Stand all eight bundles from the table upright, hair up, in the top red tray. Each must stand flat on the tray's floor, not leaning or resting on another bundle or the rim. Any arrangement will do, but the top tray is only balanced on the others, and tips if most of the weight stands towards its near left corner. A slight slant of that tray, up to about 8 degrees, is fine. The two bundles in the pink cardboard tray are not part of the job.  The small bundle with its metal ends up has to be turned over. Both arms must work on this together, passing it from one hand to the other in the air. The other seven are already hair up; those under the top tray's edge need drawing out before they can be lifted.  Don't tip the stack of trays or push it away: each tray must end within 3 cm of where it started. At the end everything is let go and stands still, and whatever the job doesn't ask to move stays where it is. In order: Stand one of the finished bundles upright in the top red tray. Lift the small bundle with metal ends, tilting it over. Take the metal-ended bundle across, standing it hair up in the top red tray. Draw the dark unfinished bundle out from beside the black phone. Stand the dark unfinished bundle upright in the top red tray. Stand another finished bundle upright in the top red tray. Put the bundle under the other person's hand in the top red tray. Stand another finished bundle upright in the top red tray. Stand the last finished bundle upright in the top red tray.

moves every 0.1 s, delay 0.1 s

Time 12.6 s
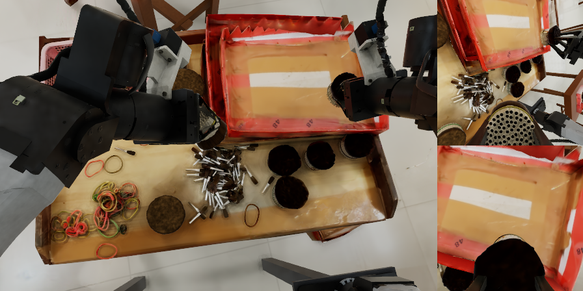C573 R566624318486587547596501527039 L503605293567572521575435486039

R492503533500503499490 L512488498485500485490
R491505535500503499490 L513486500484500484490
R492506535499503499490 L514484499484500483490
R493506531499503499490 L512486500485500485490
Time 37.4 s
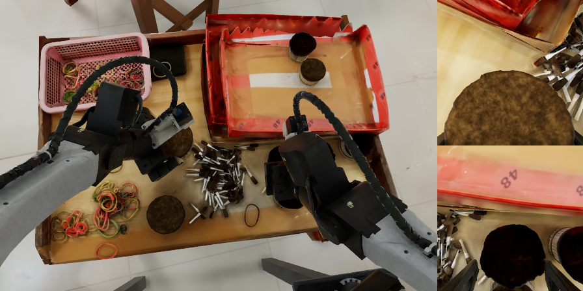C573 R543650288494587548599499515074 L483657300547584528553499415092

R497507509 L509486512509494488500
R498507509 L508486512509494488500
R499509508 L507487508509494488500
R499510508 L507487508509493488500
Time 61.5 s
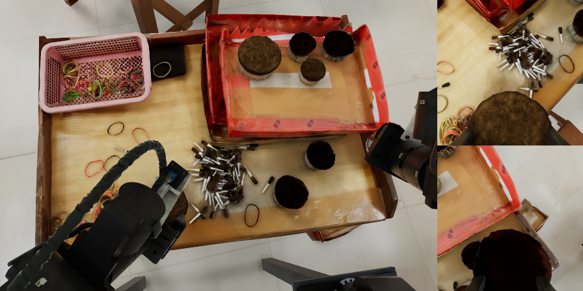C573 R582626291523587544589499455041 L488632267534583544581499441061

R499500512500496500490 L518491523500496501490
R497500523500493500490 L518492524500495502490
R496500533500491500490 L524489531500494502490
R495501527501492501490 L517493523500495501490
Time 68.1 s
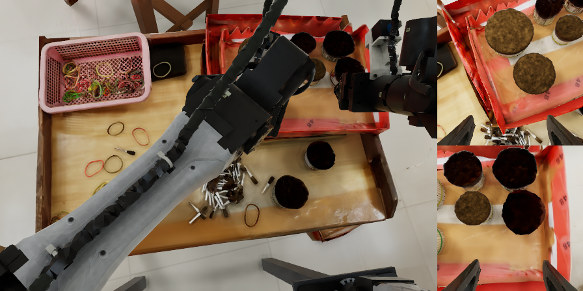C573 R573629320498587549600499505071 L518623311514585551596501471082

R477498461500486500506 L457475488501495498500
R477498461500486500506 L459473489502496497500
R478501461499486500500 L459476487501496498500
R478502459499487501505 L458479485500496499509
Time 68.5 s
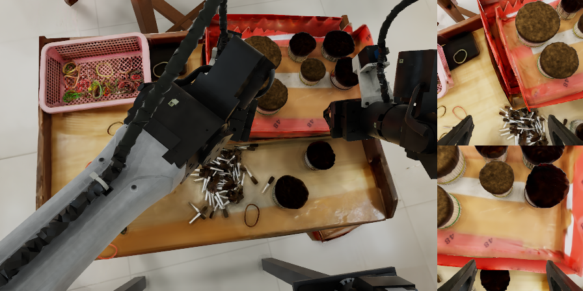C573 R567629308493587549599499516077 L504618307511585552597501477084

R479503459499487501505 L459479485499497499509
R478504459499487501500 L460480483498498500505
R479506459499487501500 L460478482497498500500
R479509459498487501500 L461477481497498500500
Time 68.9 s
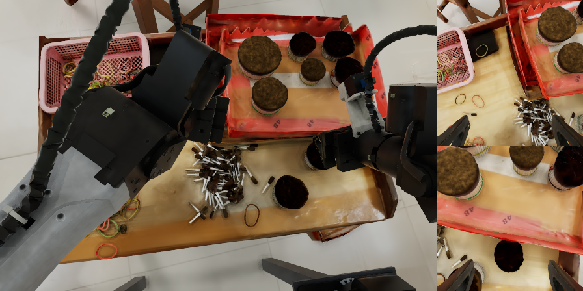C573 R562630297487586549596499527082 L492611304509584554599500484092

R480510460498488500500 L462477480496499500500
R481512460498489500500 L463475479496499501500
R482514461498491500500 L465474479496499501500
R485515463498493500500 L469473481496500500500
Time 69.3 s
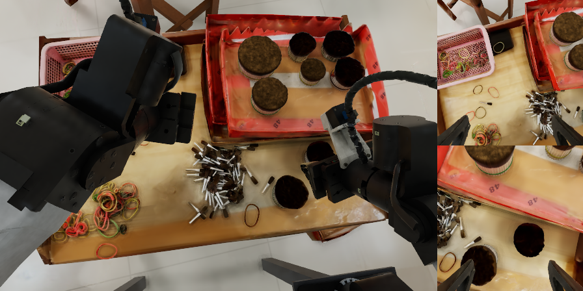C573 R555633285481586547592499539082 L480604300506584554599500488092

R490512473498496500500 L478477485
R494511478 L481478486498501499500
R496510482499499499500 L484481486
R495510481 L484481488
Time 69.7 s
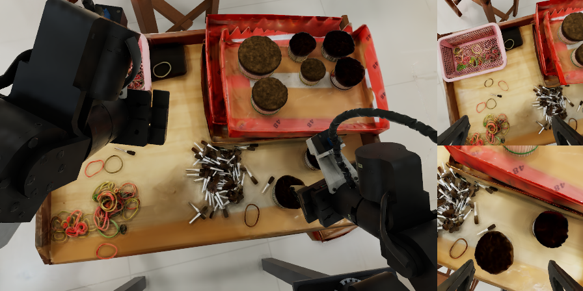C573 R551636277477586545589500545082 L473598297504585552600501491092

R497508484499499499500 L486481489499501499500
R498507486 L488482490
R500507488 L491485491
R499507488498500499500 L491486491
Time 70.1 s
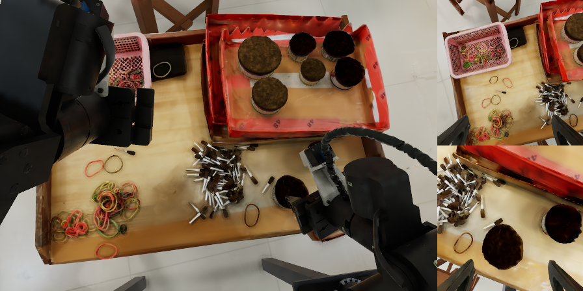C573 R549638273476586545589500547082 L469594295504586552600501492092

R500507489 L492487492499501499500
R499507489499499499500 L492486492
R500506490 L493486492
R501505492 L494489493
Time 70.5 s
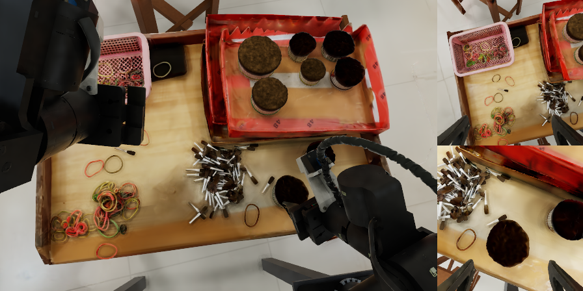C573 R548640271476586544588501547082 L467592295503586551600501493092

R502503495 L496491493
R502503496 L497491494
R502503496 L498491495
R502503496 L498491495
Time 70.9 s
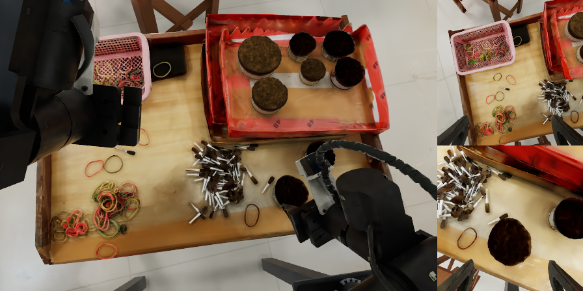C573 R548640270476586544588501547082 L466592294503587550600501493092

R502502496 L498491496
R501501497 L499492496
L500495497
hold
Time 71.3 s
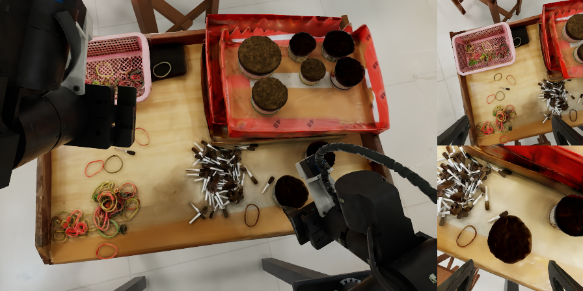C573 R549641269476587544588500548082 L466590293504586551600500492092

hold
L500502501
L500502501
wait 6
R497514505
R493527510
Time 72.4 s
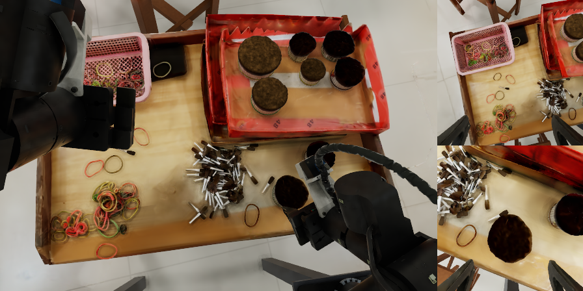C573 R549641269477587543588500547082 L466589293505586551600500491092

R491531514
R489527519
R488514523506500503500
R487507523507500504500
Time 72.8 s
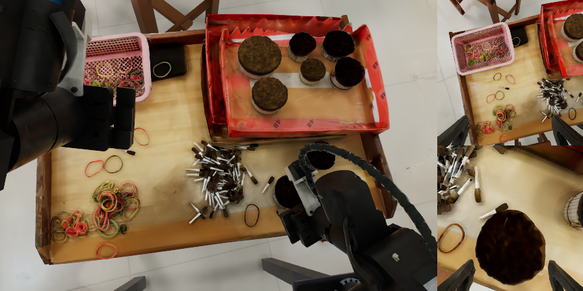C573 R548653269479590538588500548082 L466589293505586551600500491092

R489501520507500504500
R492500516506500503500
R494499511504500502460
R496498507503500502460
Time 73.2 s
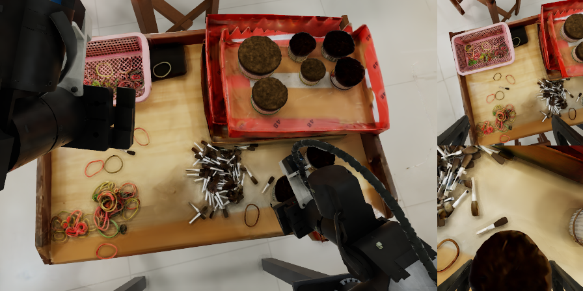C573 R546655273478588541588500548073 L466589293505586551600500491092

R497498505502500501460
R498498504502500501460
R497498505502500501460
R498498505502500501460
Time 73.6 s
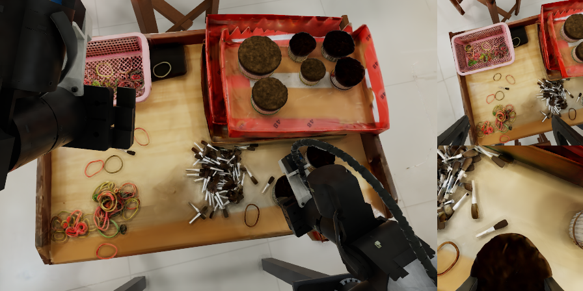C573 R546655273477588542588500548052 L466589293505586551600500491092

R498484504
R499471503
R499454502
R498443503
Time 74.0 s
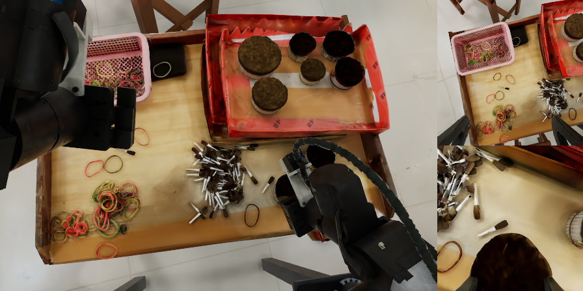C573 R545652274477587543588500548052 L466590293505586551600500491092

R501453499
R504468494497500498490
R505484490495500497490
R505488492496500498490
